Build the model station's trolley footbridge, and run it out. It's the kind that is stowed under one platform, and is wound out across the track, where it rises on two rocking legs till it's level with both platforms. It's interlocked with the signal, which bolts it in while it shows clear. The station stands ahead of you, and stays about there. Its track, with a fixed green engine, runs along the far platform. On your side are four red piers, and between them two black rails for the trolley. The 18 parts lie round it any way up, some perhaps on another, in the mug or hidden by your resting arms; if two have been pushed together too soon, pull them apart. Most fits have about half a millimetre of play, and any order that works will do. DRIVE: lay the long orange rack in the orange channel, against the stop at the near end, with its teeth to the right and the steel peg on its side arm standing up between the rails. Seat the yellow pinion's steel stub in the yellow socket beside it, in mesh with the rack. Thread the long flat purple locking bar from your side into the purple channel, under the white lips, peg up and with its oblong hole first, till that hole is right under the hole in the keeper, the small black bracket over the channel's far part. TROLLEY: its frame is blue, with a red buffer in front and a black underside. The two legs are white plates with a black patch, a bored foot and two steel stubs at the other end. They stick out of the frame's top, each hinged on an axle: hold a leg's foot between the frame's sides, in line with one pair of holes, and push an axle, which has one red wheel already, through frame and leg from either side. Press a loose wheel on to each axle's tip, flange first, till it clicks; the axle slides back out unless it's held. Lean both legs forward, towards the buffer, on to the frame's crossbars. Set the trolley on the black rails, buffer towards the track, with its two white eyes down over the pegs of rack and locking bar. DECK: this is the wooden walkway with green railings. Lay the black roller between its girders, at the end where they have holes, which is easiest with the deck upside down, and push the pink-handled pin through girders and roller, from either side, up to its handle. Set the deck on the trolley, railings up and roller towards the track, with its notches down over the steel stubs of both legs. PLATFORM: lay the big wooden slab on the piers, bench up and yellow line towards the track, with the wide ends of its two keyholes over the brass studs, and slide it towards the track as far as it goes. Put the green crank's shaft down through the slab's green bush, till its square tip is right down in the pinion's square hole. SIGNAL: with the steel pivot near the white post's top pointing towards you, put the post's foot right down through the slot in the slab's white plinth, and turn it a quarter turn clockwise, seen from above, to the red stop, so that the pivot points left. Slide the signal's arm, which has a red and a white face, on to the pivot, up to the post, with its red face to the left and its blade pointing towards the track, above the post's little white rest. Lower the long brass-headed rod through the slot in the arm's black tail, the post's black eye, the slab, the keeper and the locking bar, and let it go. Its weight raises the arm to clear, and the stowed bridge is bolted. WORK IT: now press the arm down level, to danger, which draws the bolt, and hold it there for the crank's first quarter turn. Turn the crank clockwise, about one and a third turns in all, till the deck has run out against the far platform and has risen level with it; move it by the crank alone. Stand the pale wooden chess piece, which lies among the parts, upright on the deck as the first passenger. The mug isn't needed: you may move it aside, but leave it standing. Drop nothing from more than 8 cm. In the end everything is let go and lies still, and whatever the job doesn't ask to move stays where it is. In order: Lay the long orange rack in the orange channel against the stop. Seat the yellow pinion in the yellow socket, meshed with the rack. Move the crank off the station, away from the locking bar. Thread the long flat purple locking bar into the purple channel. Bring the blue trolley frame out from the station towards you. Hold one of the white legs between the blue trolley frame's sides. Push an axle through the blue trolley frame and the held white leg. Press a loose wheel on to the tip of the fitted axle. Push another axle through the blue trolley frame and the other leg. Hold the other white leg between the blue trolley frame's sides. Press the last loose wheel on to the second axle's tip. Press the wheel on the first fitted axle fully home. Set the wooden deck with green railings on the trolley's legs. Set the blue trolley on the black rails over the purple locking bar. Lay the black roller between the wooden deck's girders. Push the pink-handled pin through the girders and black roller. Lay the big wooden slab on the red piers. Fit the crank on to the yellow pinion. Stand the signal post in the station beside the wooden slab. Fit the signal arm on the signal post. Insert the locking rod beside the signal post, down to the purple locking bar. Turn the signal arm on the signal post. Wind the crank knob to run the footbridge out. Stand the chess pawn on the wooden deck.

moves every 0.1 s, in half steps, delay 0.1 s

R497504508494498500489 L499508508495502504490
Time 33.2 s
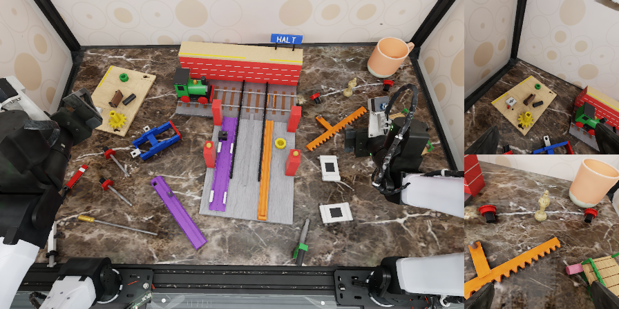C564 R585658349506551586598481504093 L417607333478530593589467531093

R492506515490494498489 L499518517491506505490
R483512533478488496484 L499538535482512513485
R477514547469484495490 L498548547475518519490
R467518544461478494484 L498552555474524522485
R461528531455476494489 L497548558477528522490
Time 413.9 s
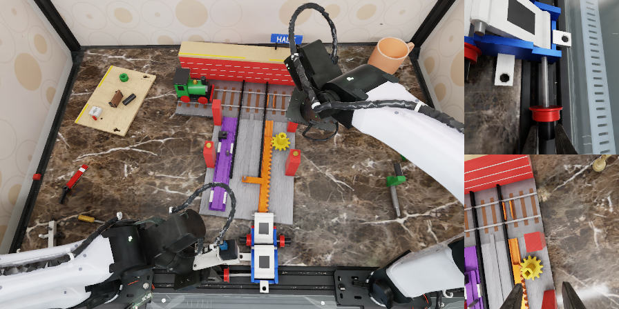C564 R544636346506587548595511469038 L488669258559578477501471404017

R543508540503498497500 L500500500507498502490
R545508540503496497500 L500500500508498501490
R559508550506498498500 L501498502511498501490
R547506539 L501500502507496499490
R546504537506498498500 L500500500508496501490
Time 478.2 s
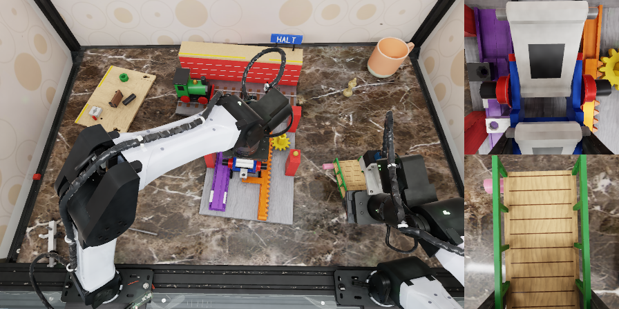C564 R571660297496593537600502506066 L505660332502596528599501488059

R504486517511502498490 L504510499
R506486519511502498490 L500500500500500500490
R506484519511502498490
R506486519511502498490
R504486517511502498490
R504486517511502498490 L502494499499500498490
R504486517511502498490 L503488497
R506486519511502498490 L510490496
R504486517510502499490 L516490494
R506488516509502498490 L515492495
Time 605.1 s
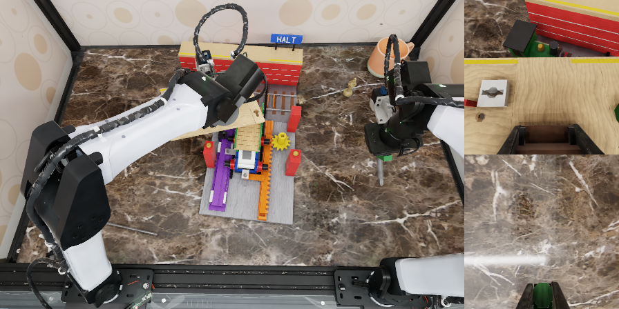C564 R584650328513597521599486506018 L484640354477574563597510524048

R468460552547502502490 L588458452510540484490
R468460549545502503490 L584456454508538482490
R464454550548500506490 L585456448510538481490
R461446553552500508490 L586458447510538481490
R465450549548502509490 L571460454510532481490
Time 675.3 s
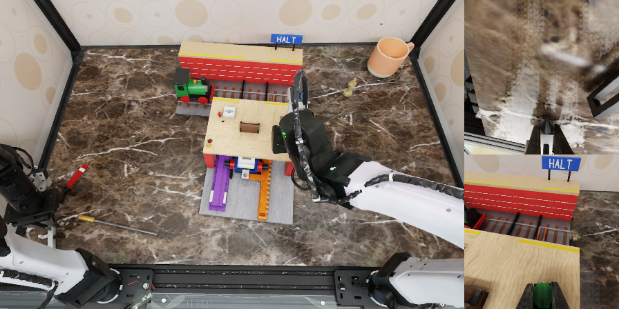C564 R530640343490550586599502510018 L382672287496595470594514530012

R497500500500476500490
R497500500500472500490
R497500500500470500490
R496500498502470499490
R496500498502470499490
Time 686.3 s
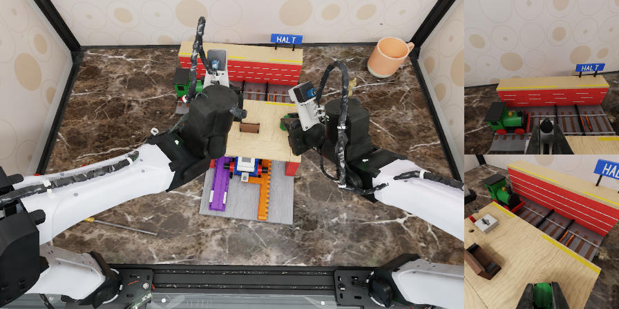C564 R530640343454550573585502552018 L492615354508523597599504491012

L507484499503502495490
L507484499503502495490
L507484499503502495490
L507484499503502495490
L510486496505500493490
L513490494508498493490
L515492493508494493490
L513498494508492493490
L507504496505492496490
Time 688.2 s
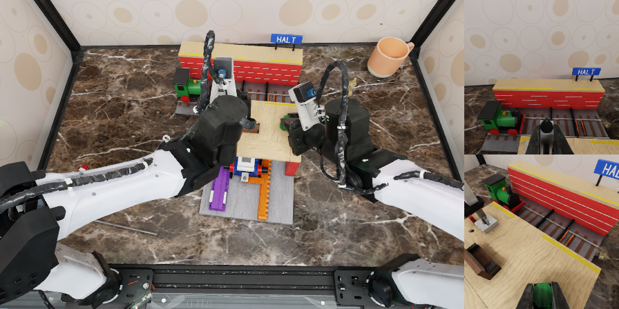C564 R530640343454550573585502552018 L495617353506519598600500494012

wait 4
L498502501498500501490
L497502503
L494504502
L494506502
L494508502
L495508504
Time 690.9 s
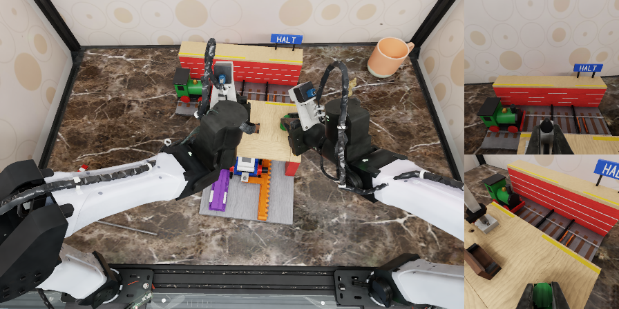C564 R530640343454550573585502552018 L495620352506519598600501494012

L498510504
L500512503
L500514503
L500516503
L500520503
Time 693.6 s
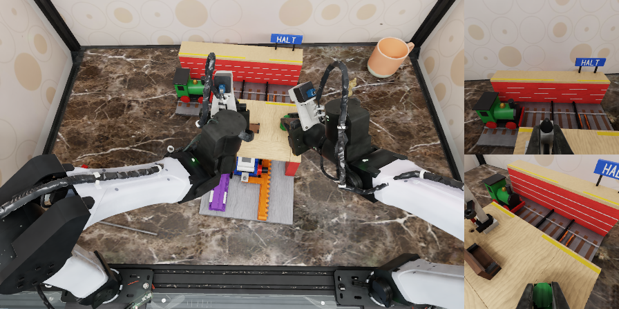C564 R530640343454550573585502552018 L495626353505518598600500495012

L500506503
L500506503
L500506503
L501508502
L500508503
L500500500500500500490
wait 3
L500502500500508500490
L500502500500516500490
L500502500500530500490
L502502499498540501490
L503504497498550504490
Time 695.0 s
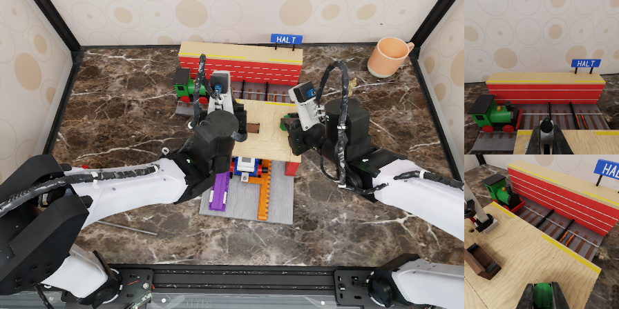C564 R530640343454550573585502552018 L494626353515516597599498485012

L506504498498554507490
L506504498498556507490
L508504493498558507490
L503504495498558507490
L505504493500558506490
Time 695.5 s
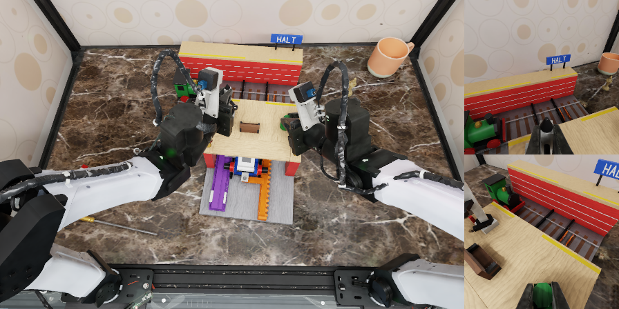C564 R530640343454550573585502552018 L495626354547517586588498452012

L505504493500556506490
L505504493498556504490
L503506495498554504490
L506506495500554506490
L506504495500552506490
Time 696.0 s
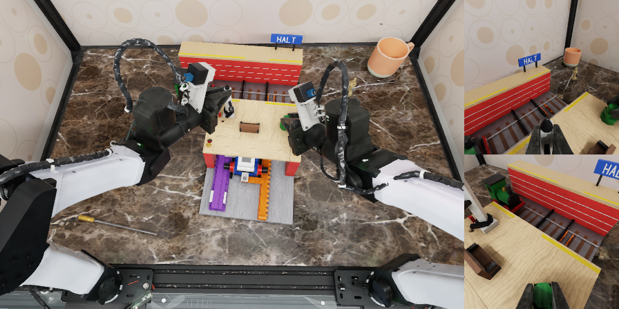C564 R530640343454550573585502552018 L495626354574516565566498425012

L506504495500550506490
L505504496500548506490
L505504496500544506490
L505504496500542506490
L505504496500540506490
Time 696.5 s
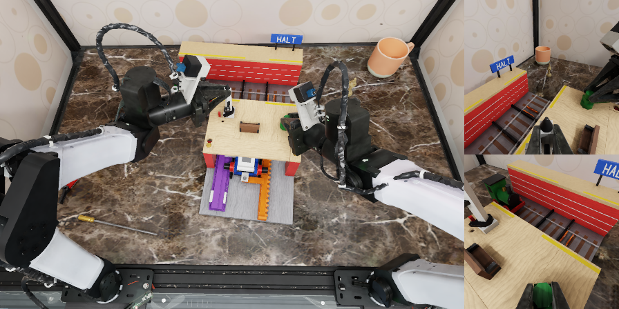C564 R530640343454550573585502552018 L495626354591516539540498408012

L503504495500538506490
L502504496501536504490
L502504496501532504490
L502504496501530504490
L503504497501524504490
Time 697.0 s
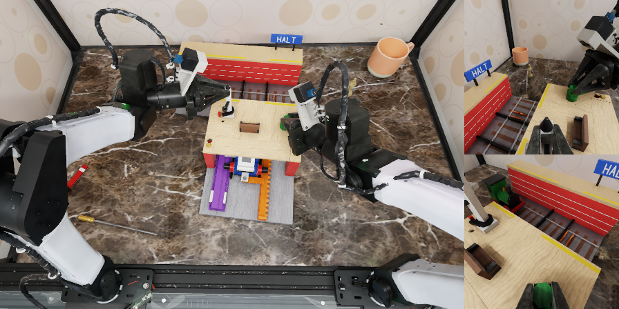C564 R530640343454550573585502552018 L495626354597516517517498402012

L503504497501522504490
L502504499501520504490
L502504499501518504490
L502504499501516504490
L502504499501514504490
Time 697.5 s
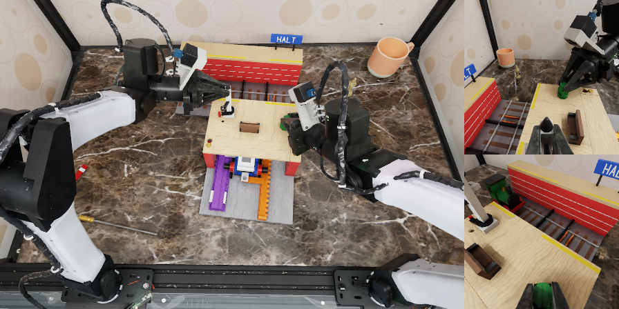C564 R530640343454550573585502552018 L495626354599516503504498400012

L502504499501512504490
L502504499501510504490
L502504499501506504490
L502506499
L502504499
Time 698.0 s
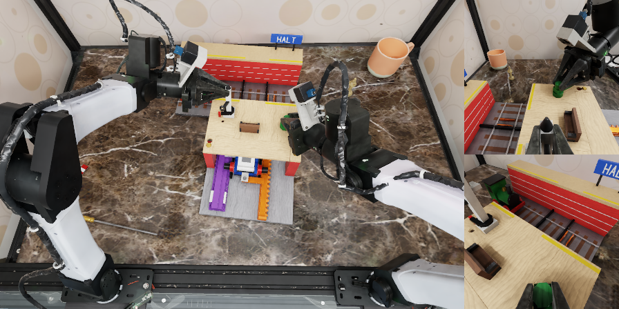C564 R530640343454550573585502552018 L495626354599516497497499400012

L501504502
L501504502
L501504502
L501504502
L501504502
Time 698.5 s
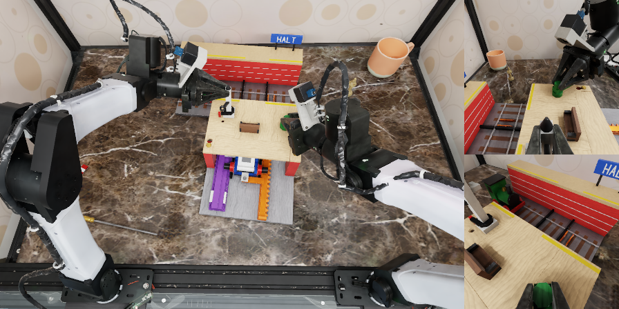C564 R530640343454550573585502552018 L495626353599516496496499400012

L501504502
L501504502
L501504502
L501504502
L501504502
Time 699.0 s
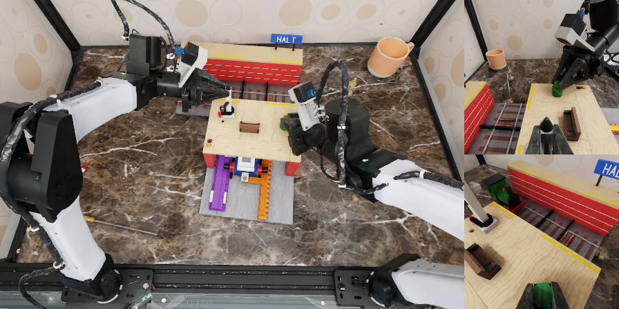C564 R530640343454550573585502552018 L495626353599517496496499400012

L500504503
hold
hold
hold
hold
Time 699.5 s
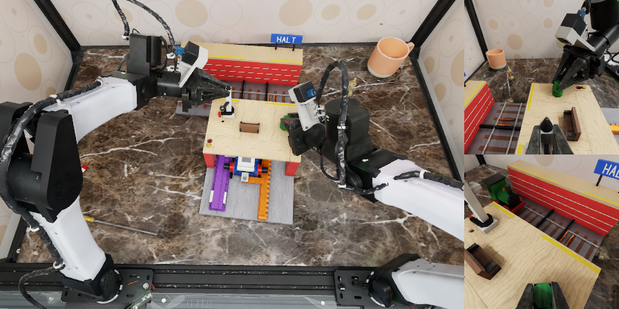C564 R530640343454550573585502552018 L495626353598517496496499400012

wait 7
L500502500500502500490
L500502500500506500490
L500504500500508500490
L499504498500510500490
L499504498500510500490
L499504498500510500490
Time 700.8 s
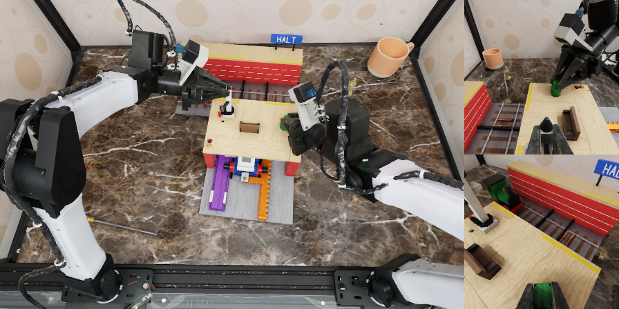C564 R530640343454550573585502552018 L496626354598517492492498400012

L499504498502510499490
L499502498502508499490
L499502498502508499490
L499502498503508500490
L499504498502508499490
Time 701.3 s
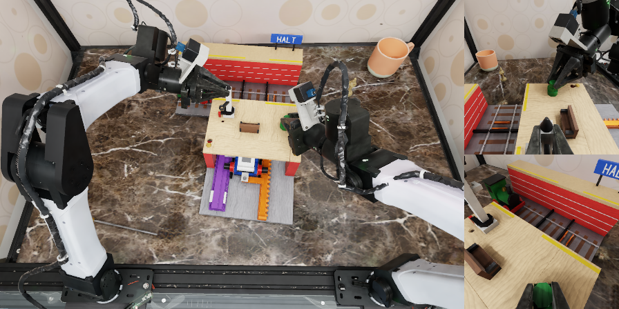C564 R530640343454550573585502552018 L496626354598517487487498401012

L499504498502506499490
hold
hold
hold
hold
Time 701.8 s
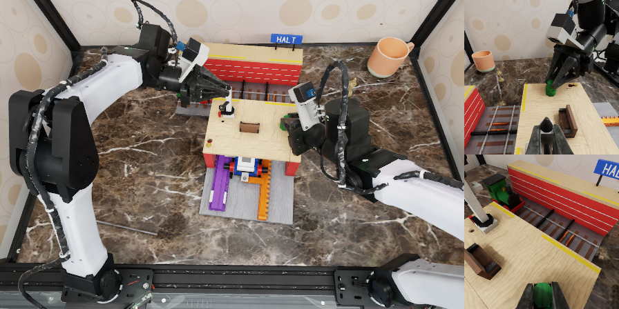C564 R530640343454550573585502552018 L496626354597517485485499401012

hold
hold
L500504503
hold
hold
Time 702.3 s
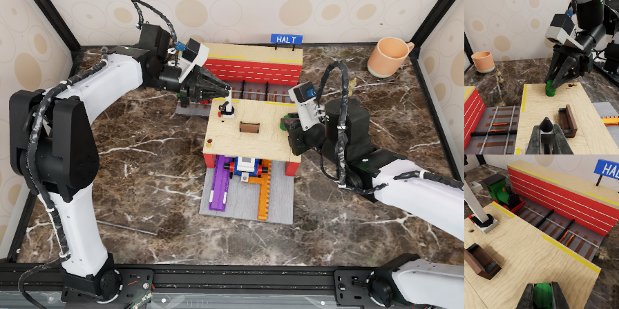C564 R530640343454550573585502552018 L495626353597516484484499401012

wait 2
L501500502501500502515
L501500502501500502515
L500500500501500502513
L502480496
L500472494
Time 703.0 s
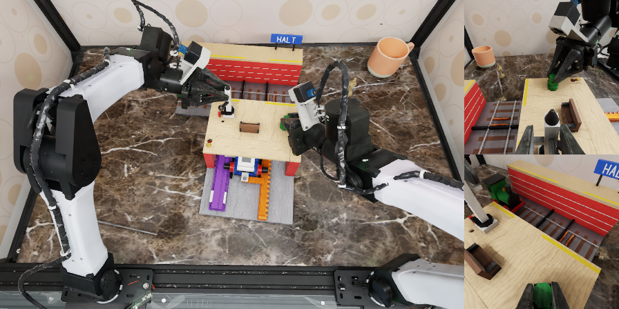C564 R530640343454550573585502552018 L495629354597519485485499401025

L500466494
L499452493
L498436491502504493500
L494424490502504490500
L491416487502502490500
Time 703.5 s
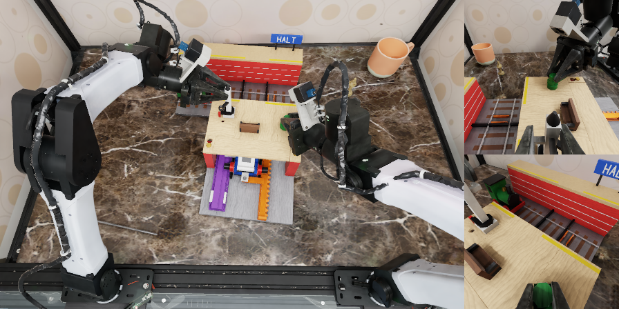C564 R530640343454550573585502552018 L495626355596522486486498401025

L467426489500494494500
L445428492502488499500
L422428496506480500500
L411426492510478502500
L413430488511478504500
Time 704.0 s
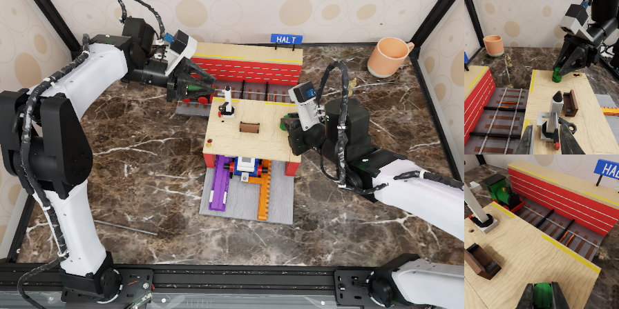C564 R530640343454550573585502552018 L483624358596528496498493400025

L419440483510478505500
L421450479508476506500
L422454477507476508500
L422450477509476508500
L421450476509476508500
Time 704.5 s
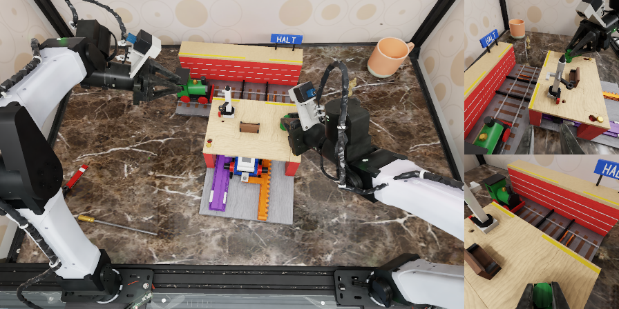C564 R530640343454550573585502552018 L464624358592538513517494402025

L424456471507476508500
L426460466507476508500
L428462462507476508500
L433462463508476509500
L433464460506476510500
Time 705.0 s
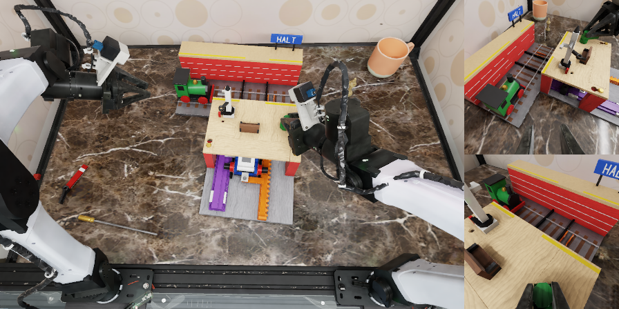C564 R530640343454550573585502552018 L445626354583548529536493407026

L434466457506476510500
L438468456505476509500
L440472452505476509500
L443474449504474510500
L447476451505476509500
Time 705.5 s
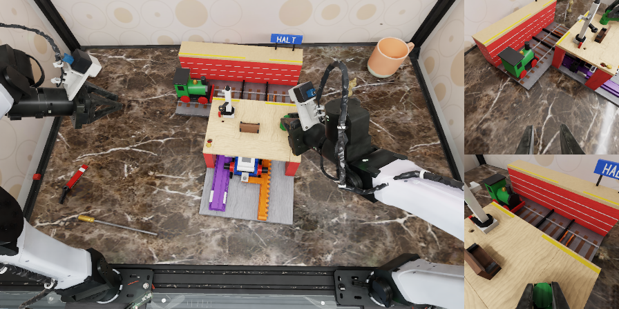C564 R530640343454550573585502552018 L429628347571558541554494416026

L448478447504476510500
L450482445504474510500
L456482446504476510500
L457484442504476510500
L457486442502474511500
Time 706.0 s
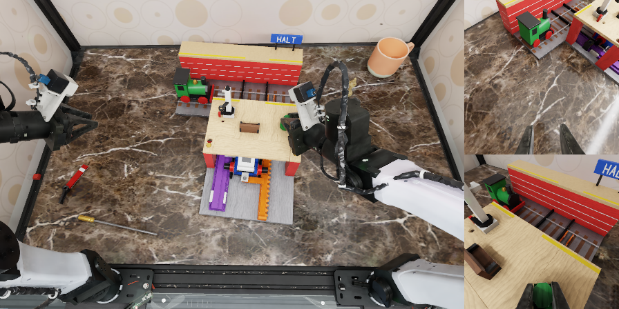C564 R530640343454550573585502552018 L415631336556566550569496428026

L463488442501476510500
L466490439501476510500
L468494438501474510500
L473496441501476510500
L474498440499476511500
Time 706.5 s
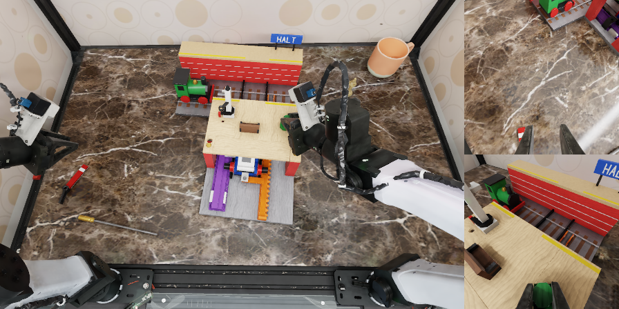C564 R530640343454550573585502552018 L404636323540575553582497443026

L476500439499474511500
L480500440501476510500
L483504438498474510500
L485506437496474511500
L488506444498476510500
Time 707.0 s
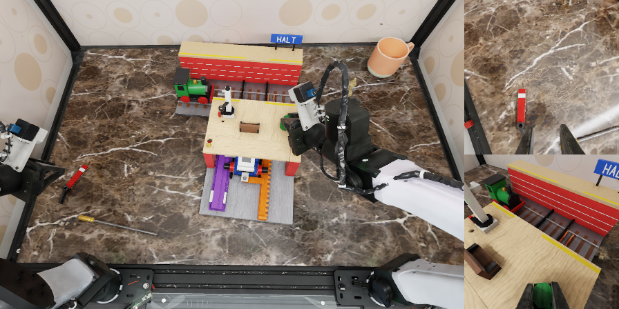C564 R530640343454550573585502552018 L398641310524582552592499460026

L490510440498474510500
L492514438496474511500
L497512444497476508500
L494516447495476510500
L490524445494472511500
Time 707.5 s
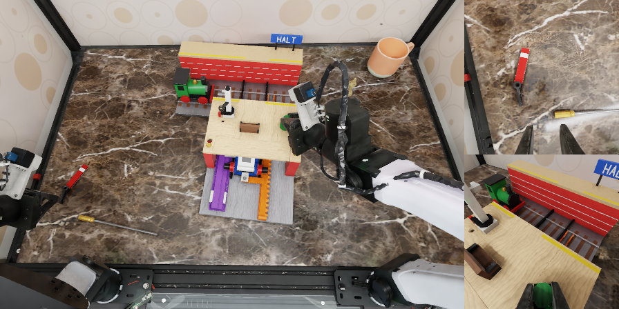C564 R530640343454550573585502552018 L394647296510588547598500478026

L494516463498480510500
L477516501502486509500
L464516531507492508500
L459518541508492506500
L464516547512494508500
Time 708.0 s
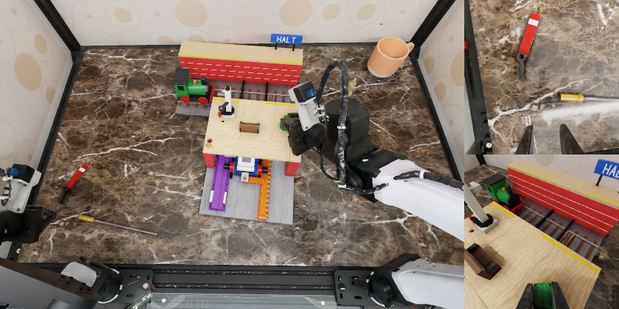C564 R530640343454550573585502552018 L390656290506592539599499488026

L471506549515496511500
L475498548516498510500
L481496545517498507500
L483494541515498505500
L487492540515498505500
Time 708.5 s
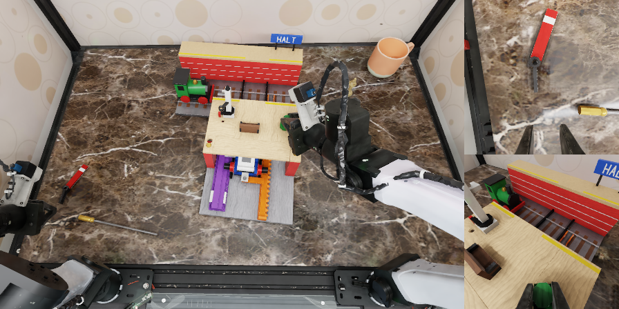C564 R530640343454550573585502552018 L386660295503592539599501489026

L490488535515498505500
L495488534517498504500
L499492533517500504500
L502494533515500503500
L504490529515500503500
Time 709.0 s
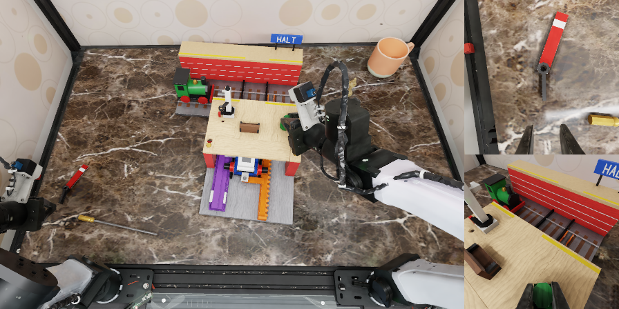C564 R530640343454550573585502552018 L384663297503592539599502490026

L502484527515500503500
L503482524515500503500
L504482523515500503500
L504480523515500503500
L506480522514500501500
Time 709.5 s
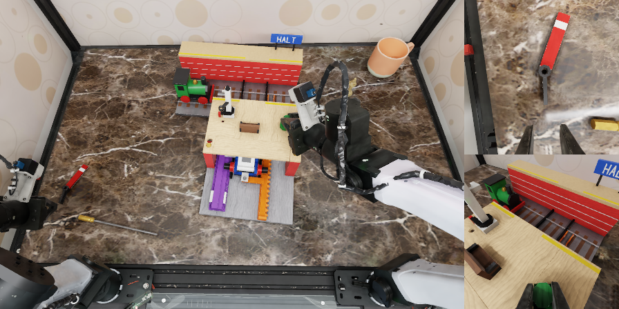C564 R530640343454550573585502552018 L384663297502592539599502490026

L504480523514500501500
L504480523514500501500
L504480523515500503500
L504478523515500503500
L504478523514500504500
L506478522515500503500
L506478522515502503500
L506478522515502503500
L506478522515502503500
L506478522515500503500
L506478522515500503500
L506478522515502503500
L504478523515502503500
L504478523515502503500
L504478523515500503500
L504478523515500503500
L506478522515502503500
L506478522515502503500
L506478522515502503500
L505484524515500503500
L505488527517500501500
L505490527516500500500
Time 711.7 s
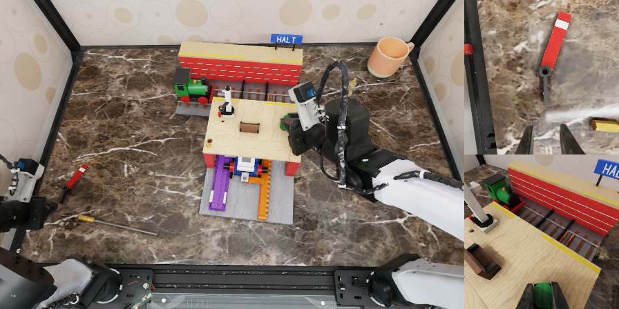C564 R530640343454550573585502552018 L384664298502592539599503490026

L504492529516500500500
L502496530517500498500
L504498529516500497500
L505500527516500497500
L505498530514500498500
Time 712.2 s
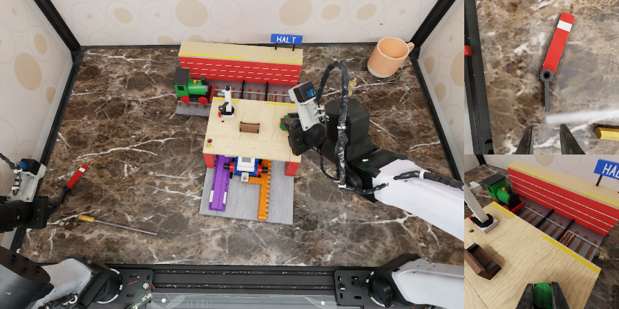C564 R530640343454550573585502552018 L383666299501591541600502491026

L505496530514500498500
L505498530514500498500
L505498530514500498500
L505498527513500499500
L506498529513502499500
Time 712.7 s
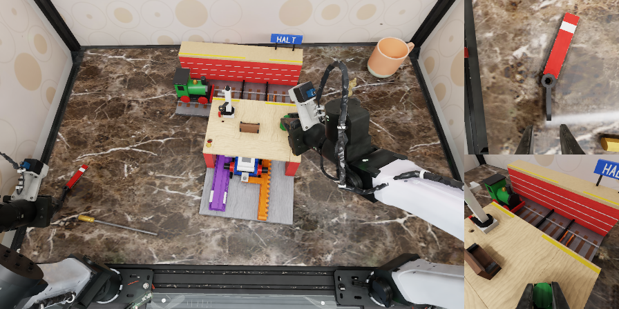C564 R530640343454550573585502552018 L383669300502591541600502492026

L505498530513500499500
L505498527513500499500
L503494524513500499500
L503488521513500499500
L503486521513502499500
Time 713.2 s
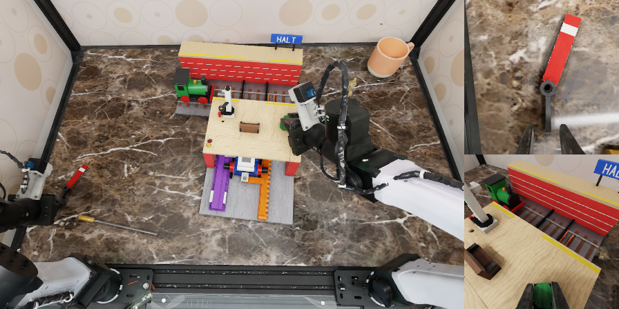C564 R530640343454550573585502552018 L384670302502591542600502492026

L504486520513502499500
L506486519513502499500
L506486519513502499500
L506486519511502498500
L506486519511502498500
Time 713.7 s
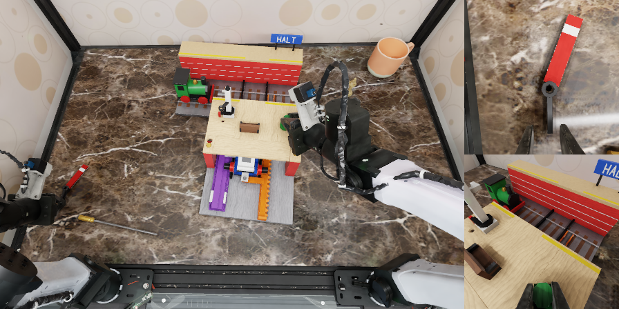C564 R530640343454550573585502552018 L383671302502591542600502492026

L506486519511502498500
L506484519513502499500
L506484519513502499500
L506484519513502499500
L506484519513502499500
L506484519513502499500
L504484517510500499500
L503486513508500501500
L502490509
L500494506
